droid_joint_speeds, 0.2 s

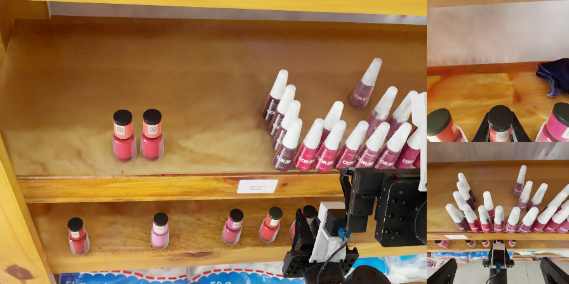R joints -18 51 65 -48 -16 -10, 276 -270 307, 84 2 -54, 1 -100 -1, 94. L joints -68 155 106 36 -67 -10, 373 -268 56, 100 0 -8, -1 -100 -3, 21. Camera 0 -7 704, 63 -15 -77, -10 -99 11

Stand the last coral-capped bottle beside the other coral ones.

[0.00, 0.00, 0.00, 0.00, 0.00, 0.00, 0.00, -0.26, -0.51, -0.73, 0.04, -0.26, -0.18, 0.84]
